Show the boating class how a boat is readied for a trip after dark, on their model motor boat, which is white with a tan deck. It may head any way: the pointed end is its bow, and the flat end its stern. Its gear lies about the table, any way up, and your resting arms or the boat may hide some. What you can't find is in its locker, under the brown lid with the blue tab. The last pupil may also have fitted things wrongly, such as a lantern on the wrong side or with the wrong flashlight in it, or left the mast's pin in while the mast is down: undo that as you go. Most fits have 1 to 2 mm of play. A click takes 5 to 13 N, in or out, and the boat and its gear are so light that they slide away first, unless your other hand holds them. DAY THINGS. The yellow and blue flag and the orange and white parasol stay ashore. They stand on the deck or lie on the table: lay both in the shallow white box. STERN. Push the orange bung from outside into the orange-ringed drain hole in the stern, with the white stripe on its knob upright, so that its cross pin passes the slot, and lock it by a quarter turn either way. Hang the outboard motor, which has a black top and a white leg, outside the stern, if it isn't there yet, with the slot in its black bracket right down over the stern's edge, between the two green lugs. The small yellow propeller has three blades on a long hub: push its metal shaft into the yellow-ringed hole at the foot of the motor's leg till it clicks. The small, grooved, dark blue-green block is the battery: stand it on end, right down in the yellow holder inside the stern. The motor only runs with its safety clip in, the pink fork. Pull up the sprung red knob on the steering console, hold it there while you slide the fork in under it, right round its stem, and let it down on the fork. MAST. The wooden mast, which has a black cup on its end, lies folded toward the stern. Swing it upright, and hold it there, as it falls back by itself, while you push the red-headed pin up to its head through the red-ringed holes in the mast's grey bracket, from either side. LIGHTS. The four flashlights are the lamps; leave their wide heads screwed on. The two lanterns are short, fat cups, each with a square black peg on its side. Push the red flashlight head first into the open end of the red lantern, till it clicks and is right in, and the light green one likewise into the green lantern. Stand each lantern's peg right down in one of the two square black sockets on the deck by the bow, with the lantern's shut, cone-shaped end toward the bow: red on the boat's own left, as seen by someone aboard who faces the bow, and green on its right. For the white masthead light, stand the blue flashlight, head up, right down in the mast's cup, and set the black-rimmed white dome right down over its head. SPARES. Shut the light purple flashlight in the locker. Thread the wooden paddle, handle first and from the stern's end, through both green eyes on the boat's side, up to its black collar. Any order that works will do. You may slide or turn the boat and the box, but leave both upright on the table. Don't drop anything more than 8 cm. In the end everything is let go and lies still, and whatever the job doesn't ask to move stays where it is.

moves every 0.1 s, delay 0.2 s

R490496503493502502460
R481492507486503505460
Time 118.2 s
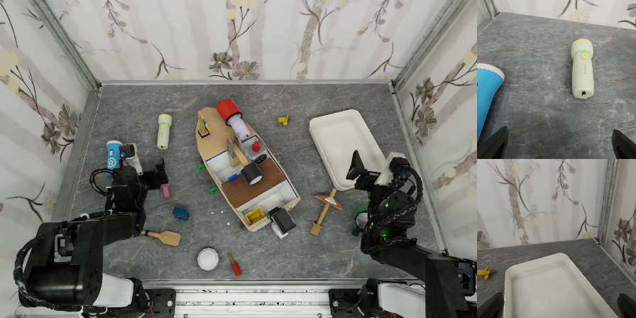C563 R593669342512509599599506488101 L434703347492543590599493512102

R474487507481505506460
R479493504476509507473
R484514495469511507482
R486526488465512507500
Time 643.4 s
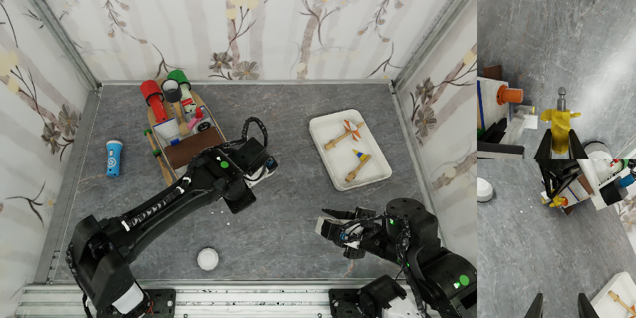C563 R546659290442563552526455585031 L500683307517597519554506416017

R481506521491511503500 L483483482503483491490
R481504527490515505500 L484481484504482490490
R479500531490519507500 L482484483504479490490
R483496525493515507500 L485490487503483492490
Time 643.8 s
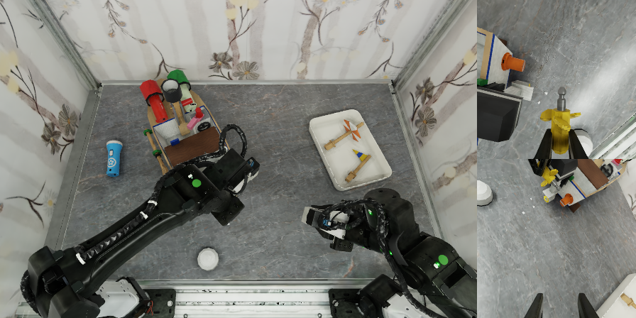C563 R540663294445570547529464588032 L495677300523594524568502427017

R479498527492516508500 L485488489504481491490
R478502529490518507500 L485489490505479490490
R481497523493515507500 L487494492504483492490
R478497526492516507500 L488493492505481491490
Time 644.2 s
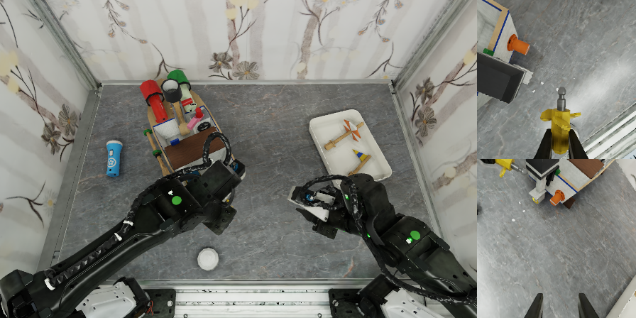C563 R535665302450573546543475587032 L492674294526593528579497439017

R477499527490518508500 L489495495506478490490
R480497523492514507500 L490498496505483492490
R478501524491515507500 L491499498506480491490
R476502525489517507500 L493500501507478489490
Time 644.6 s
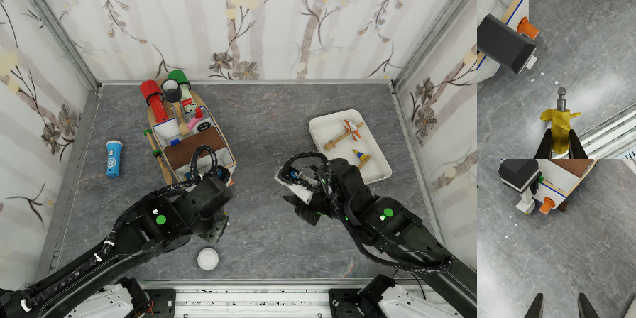C563 R528666311453576545555486582032 L490673290526591533588492453017

R469503532487519508500 L494506500507475488490
R467506533485520508500 L495508502507472487490
R479504522489515506500 L497503506507478489490
R479503521489516506500 L500506509507478489490
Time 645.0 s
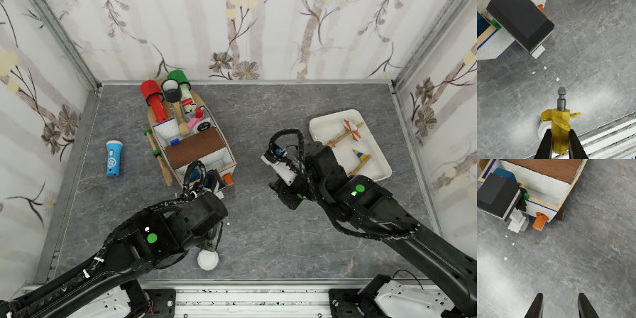C563 R519668320455579541567499574032 L489676287526588539594486470017

R477504522488516506500 L501509510508476488490
R481505517490513504500 L501507509507481490490
R481511516487514503500 L503510510507479489490
R480513516484516503500 L505513514509476487490
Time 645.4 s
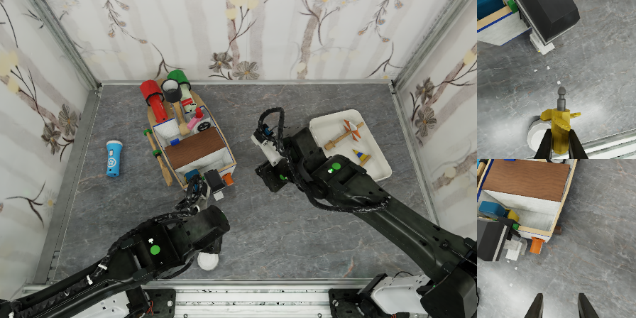C563 R512668330455580539576511564032 L490681287523586545597480488017

R472512524482518504500 L508524515509474486490
R471516524481519504500 L510530517508472486490
R476523518483516503500 L514530521509471485490
R480526512485513502500 L518529523510472484490
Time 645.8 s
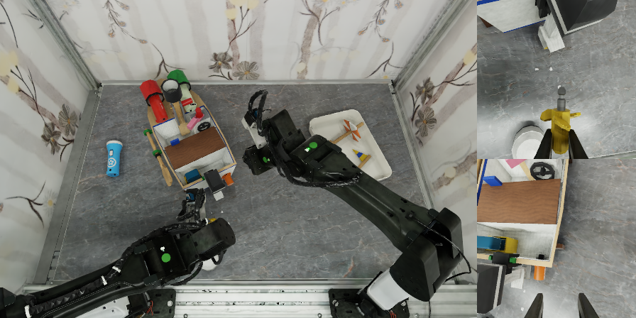C563 R504669340457583536584522550032 L492688289520584551596473507017

R487524504488509501500 L515519521509477486490
R492516498492506500500 L514517522509480486490
R497509494494503499500 L514514523509482487490
R498504494496502499500 L512517521509484489490
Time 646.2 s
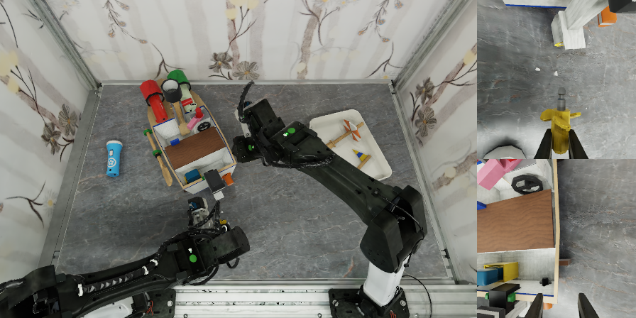C563 R498675347458585532588530537032 L497700293514581557590466528017

R498505494497501499500 L509515518508486492490
R498507494497501498500 L504508519508489493490
R499508493497500498500 L501502520507492494490
R499508494497500498500 L498500519506494495490
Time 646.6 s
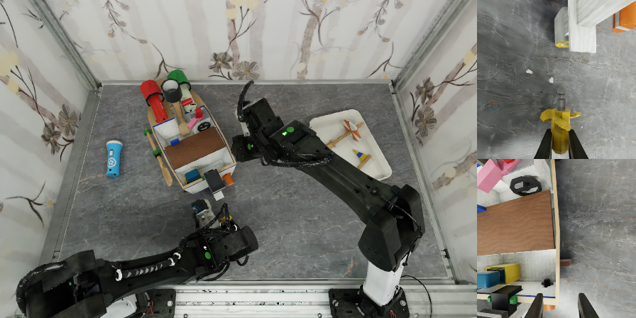C563 R498675347458585531588531535032 L501707298511579561583459538017

R500506497 L495500517506495497490
R501504499 L493502515505495498490
L493503514504496499490
L492503514504496500490
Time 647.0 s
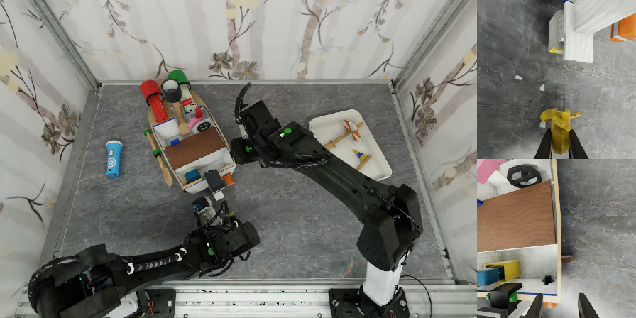C563 R497677346459587529589531534032 L503708302513577563578453541017

R500498501 L493503512504497500490
R500498501 L494501509504498500490
L494500507504499501490
L493499506503499501490
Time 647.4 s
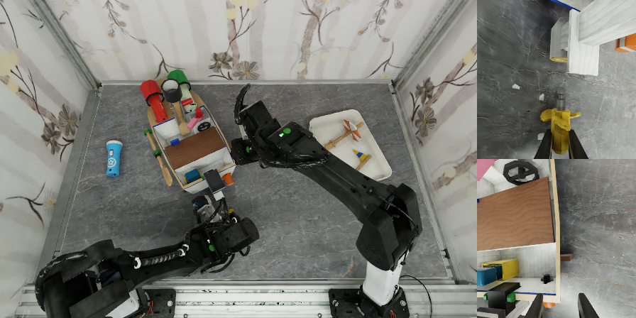C563 R497678346459587528589531534032 L503709305512576564577452543017

L492499505503499502490
L492499505503499502490
L493499504503499502490
L493499504503499502490
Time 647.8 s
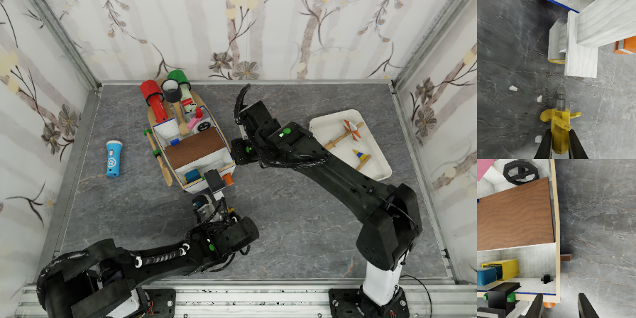C563 R497678346459587528589531534032 L503709306512576564576451543017

L495498503503499501490
L497497503
L499497502
L500497501
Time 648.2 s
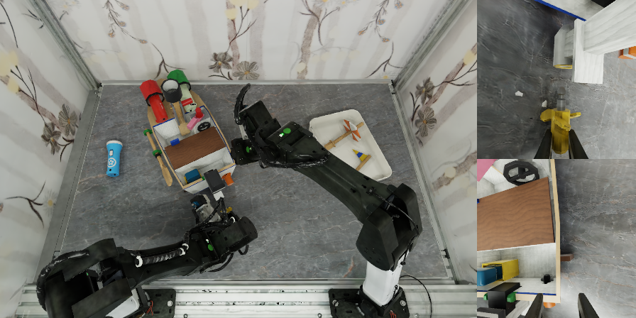C563 R497678346459587528589531534032 L501710306510575565577452543017

L501497501
L501498500
hold
hold
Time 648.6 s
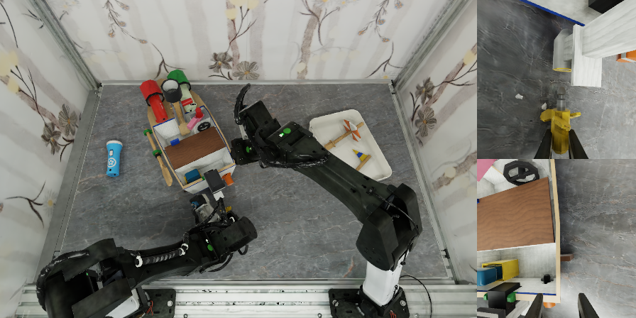C563 R497678346459587528589531534032 L501709307510574566577452543017

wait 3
R494508504
R490515507
R488520509
R487524509
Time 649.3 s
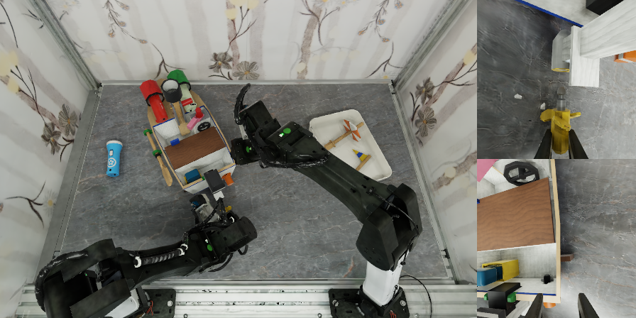C563 R497677346459586529589531534032 L501709307510574566576451542017

R490520505
R490515504
R491512504
R491513504
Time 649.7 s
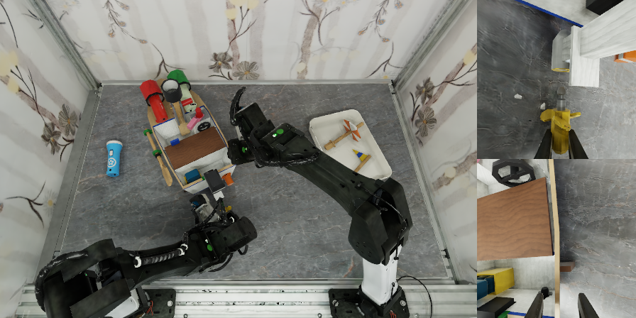C563 R495683348459587528589531534032 L501709307510574566576451542017

R492516503
R492516503
R492516503
R492515503
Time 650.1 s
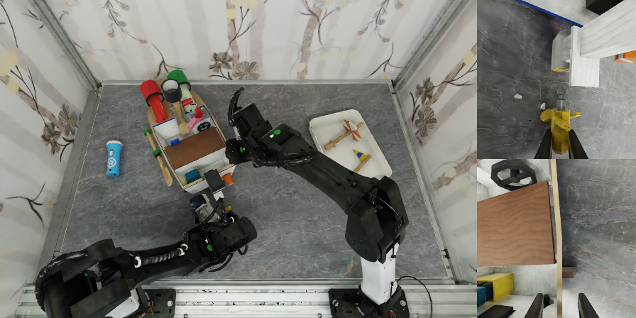C563 R493684349459586529589531534032 L501709307510574566576451542017

R494512501
R495510500
R496508500
R497508500
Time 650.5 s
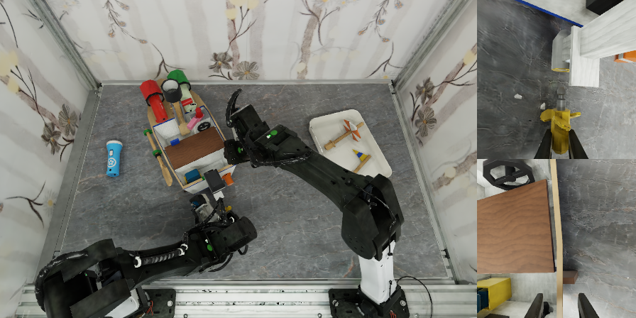C563 R492686350459586529589531534032 L501709307510574566576451542017

R497508500
R497508499
R498508499
R499506500
R500503500
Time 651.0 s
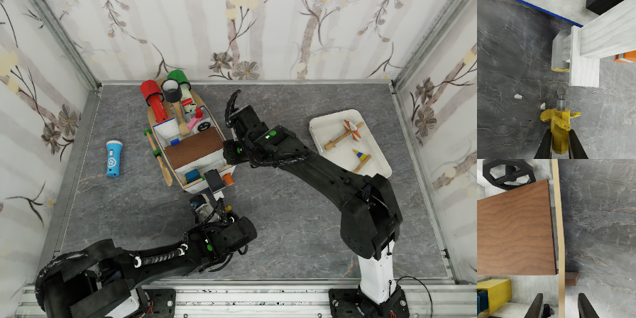C563 R491687350458586529589531534032 L501709307510574566576451542017

R501502500
hold
R501501500500500500468
R501501500500500500468
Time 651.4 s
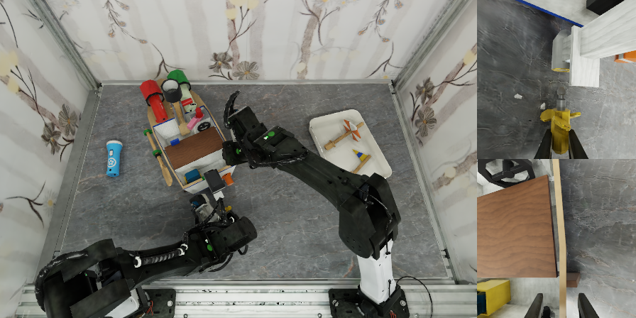C563 R491688350459586528589531534032 L501709307510574566576451543017

R501501500500500500488
R500501499500500500494
R500501499500500500494
R500501499500500500494
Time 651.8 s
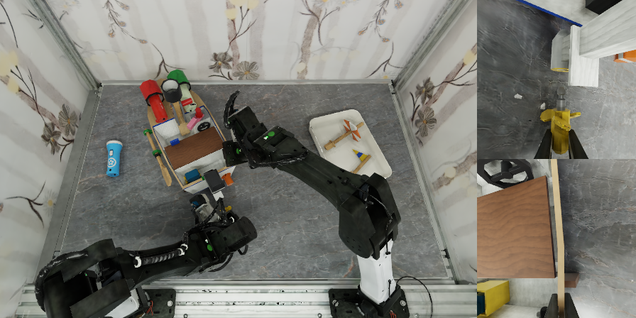C563 R491688350459587529589531534006 L501709307510574566576451543017

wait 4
L499499504
L498499507500498500490
L497499509
L498498509500498500490
L500498508
L502498506500499500490
